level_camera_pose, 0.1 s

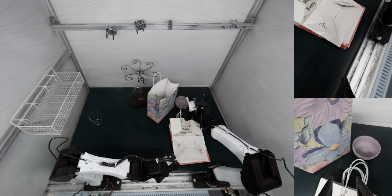R 253 706 507, -30 53 79, 95 8 31, 37. L 100 765 181, 59 74 33, 48 2 -88, 0. Camera 890, 0 76 65, 100 -1 0
R563676377470553579595508531037 L525691295559574533548502412000

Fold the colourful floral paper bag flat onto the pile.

R559666378456526586590505544038 L525689295561572535549501413000
